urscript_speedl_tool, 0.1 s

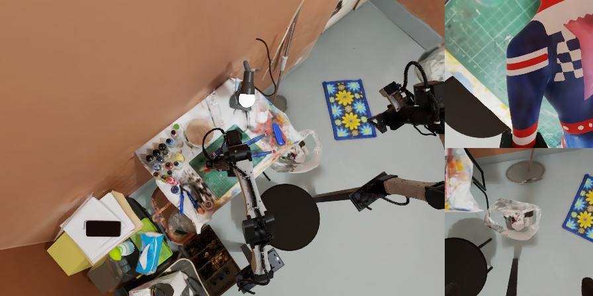R 571 870 346, -26 88 39, 85 1 53, 94. L 47 1071 182, -4 100 -3, -2 3 100, 14. Camera 1185, 0 97 24, 100 0 0

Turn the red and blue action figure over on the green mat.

speedl(in_tool([0.000, 0.000, 0.000, 0.00, 0.00, 0.00]), a=5) # right
rq_move(0) # right
speedl(in_tool([0.004, -0.003, 0.017, 0.07, -0.01, -0.04]), a=5) # left
rq_move(255) # left
